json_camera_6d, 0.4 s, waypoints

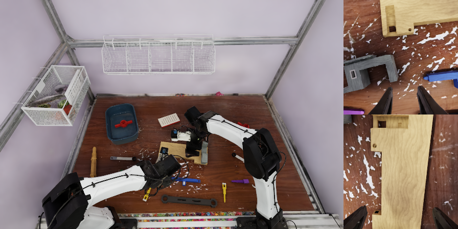R 83 163 932, -30 61 73, 10 -74 66, 88. L -47 265 838, 6 21 98, 97 20 -10, 37. Camera 886, 0 -63 -78
{"right": {"position": [0.083, 0.163, 0.932], "rotation": [-0.947, -0.277, -0.163, 0.103, -0.740, 0.665], "gripper": 0.088}, "left": {"position": [-0.047, 0.265, 0.838], "rotation": [0.218, -0.956, 0.196, 0.974, 0.201, -0.102], "gripper": 0.037}}

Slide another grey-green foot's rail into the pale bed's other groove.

{"right": {"position": [0.085, 0.161, 0.943], "rotation": [-0.957, -0.263, -0.121, 0.133, -0.770, 0.623], "gripper": 0.088}, "left": {"position": [-0.068, 0.261, 0.844], "rotation": [-0.018, -0.997, 0.075, 1.000, -0.017, 0.012], "gripper": 0.034}}
